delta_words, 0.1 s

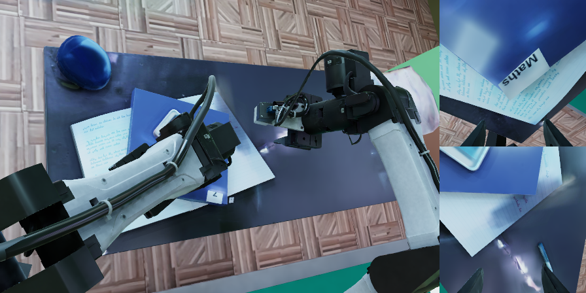R 480 589 272, -6 99 15, -3 -16 99, 55. L 194 646 125, 1 100 -1, 68 -1 -73, 56. Camera 726, 47 83 29, 87 -50 0

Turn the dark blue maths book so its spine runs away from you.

R left 23 down 15 away 21 tipnear 1 ccw 15 tipright 3 close 1 L right 0 close 1
